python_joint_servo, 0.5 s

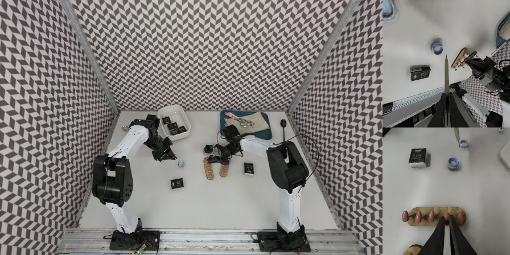R joints 24 120 81 -34 -42 -68, 351 -22 40, -10 69 -71, 99 13 -1, 10. L joints -8 103 84 -70 37 -39, 319 156 136, -8 -60 -79, 53 -70 48, 8. Camera -105 64 884, 63 1 -78, 1 -100 -1
right.servo_j([0.427, 2.099, 1.407, -0.591, -0.736, -1.179])
right.gripper.move(0.010)
left.servo_j([-0.148, 1.803, 1.470, -1.215, 0.652, -0.684])
left.gripper.move(0.008)

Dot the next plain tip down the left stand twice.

right.servo_j([0.428, 2.128, 1.412, -0.578, -0.734, -1.179])
right.gripper.move(0.007)
left.gripper.move(0.000)
